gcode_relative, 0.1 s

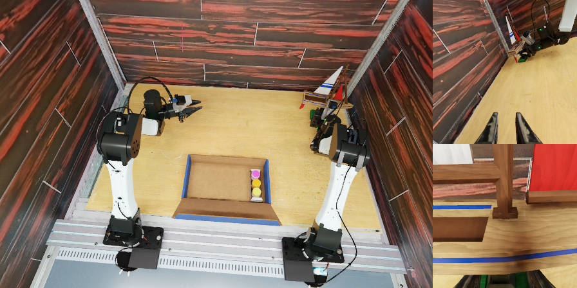R 606 -438 54, 97 -19 -13, -19 -98 0, 49. L 486 126 177, 34 -94 -1, -86 -31 -42, 19. Camera -159 16 883, 55 3 -84, 7 -100 1

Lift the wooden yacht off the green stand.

T1 G91 G1 X1.5 Y-0.3 Z0.5 A0.0 B-0.2 C0.0 S48.6
T2 G91 G1 X0.0 Y0.0 Z0.0 A0.0 B0.0 C0.0 S18.1
